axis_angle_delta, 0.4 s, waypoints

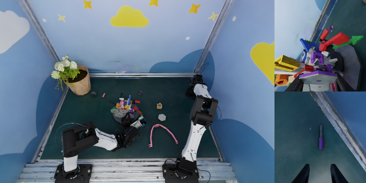R 503 -492 63, 34 -24 -91, -57 -82 0, 34. L 300 -11 117, 98 -5 -17, -17 -48 -86, 54. Camera -122 -54 889, 63 0 -77, 0 -100 0

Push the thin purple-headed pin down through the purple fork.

right position: 2.1 -1.7 -4.9; rotation: -0.67 -0.59 0.45 1.0; gripper: 3.3
left position: 0.0 0.0 -0.1; rotation: 0.92 0.40 0.01 0.3; gripper: 1.2
